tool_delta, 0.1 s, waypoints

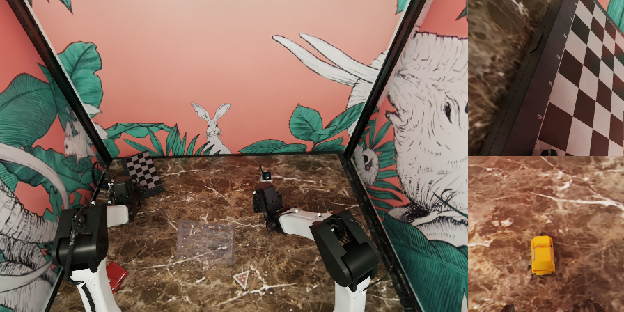R 106 819 556, -2 61 79, 100 -1 4, 50. L -421 843 609, -23 56 80, 51 -63 59, 0. Camera 893, -1 73 69, 100 2 0

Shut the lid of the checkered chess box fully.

R494498524500501500499 L507511477503499500500
